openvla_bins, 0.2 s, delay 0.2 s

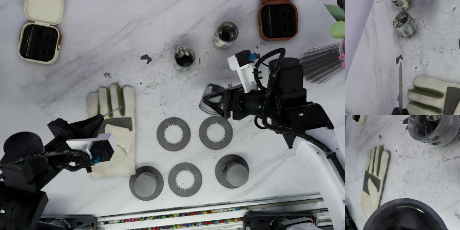R 105 -43 746, -79 -14 60, 62 -23 75, 58. L -164 12 669, 56 -59 58, 31 80 51, 2. Camera 865, 2 -5 -100

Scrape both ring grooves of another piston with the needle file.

127 133 126 155 121 115 47 154 114 141 149 129 174 0
